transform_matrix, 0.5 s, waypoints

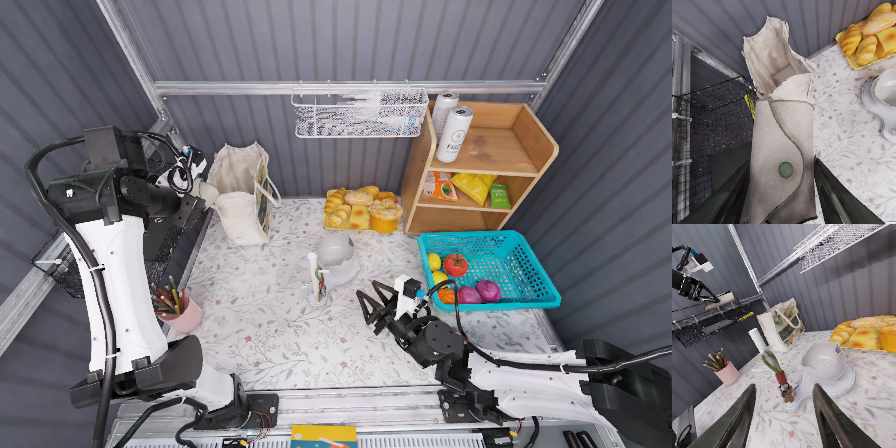R 216 -25 212, 79 61 6, 58 -71 -39, 56. L 347 374 388, 68 6 -73, -32 -88 -36, 59. Camera -59 55 792, 64 -1 -77, -2 -100 -1
right matrix: 0.190 0.582 0.790 0.216 -0.344 -0.714 0.609 -0.025 0.919 -0.388 0.065 0.212; gripper: 0.056
left matrix: 0.662 -0.317 0.679 0.347 -0.479 -0.876 0.058 0.374 0.577 -0.363 -0.732 0.388; gripper: 0.059

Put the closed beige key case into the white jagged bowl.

right matrix: 0.189 0.583 0.790 0.215 -0.340 -0.716 0.610 -0.025 0.921 -0.384 0.063 0.212
left matrix: 0.618 -0.508 0.601 0.369 -0.639 -0.769 0.007 0.304 0.458 -0.389 -0.800 0.354; gripper: 0.054
